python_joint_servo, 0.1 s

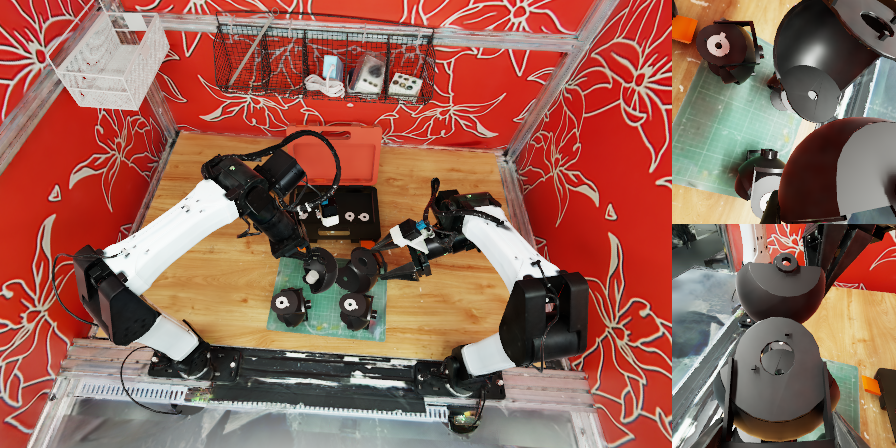R joints 13 85 64 -79 -70 -102, 185 -101 228, -26 91 -33, 96 27 0, 59. L joints -39 86 86 -76 28 25, 186 57 235, -14 -50 -86, -89 -31 32, 5. Camera -153 -9 897, 54 1 -84, 6 -100 2
right.servo_j([0.228, 1.491, 1.110, -1.386, -1.228, -1.778])
right.gripper.move(0.059)
left.servo_j([-0.673, 1.505, 1.499, -1.329, 0.487, 0.431])
left.gripper.move(0.005)

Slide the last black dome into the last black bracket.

right.servo_j([0.229, 1.502, 1.112, -1.384, -1.220, -1.778])
right.gripper.move(0.048)
left.gripper.move(0.000)
